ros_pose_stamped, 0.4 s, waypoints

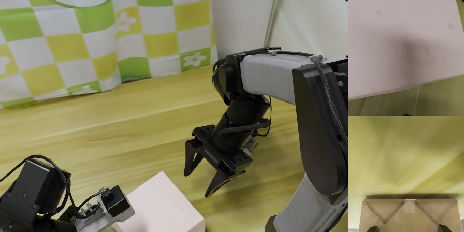R 178 -132 52, -26 52 -82, -91 -42 1, 53. L 93 53 51, -6 -59 -81, -95 -23 23, 0. Camera -125 0 726, 55 -15 -82, -26 -97 0
right_pose: {position: {x: 0.1779, y: -0.1316, z: 0.0519}, orientation: {x: -0.803, y: 0.513, z: 0.259, w: 0.157}}
right_gripper: {position: 0.0529}
left_pose: {position: {x: 0.0933, y: 0.0535, z: 0.0512}, orientation: {x: 0.767, y: -0.563, z: 0.158, w: 0.266}}
left_gripper: {position: 0.0000}

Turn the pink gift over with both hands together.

right_pose: {position: {x: 0.1645, y: -0.1164, z: 0.0416}, orientation: {x: -0.794, y: 0.527, z: 0.257, w: 0.159}}
right_gripper: {position: 0.0520}
left_pose: {position: {x: 0.1002, y: 0.0436, z: 0.0423}, orientation: {x: 0.757, y: -0.575, z: 0.155, w: 0.269}}
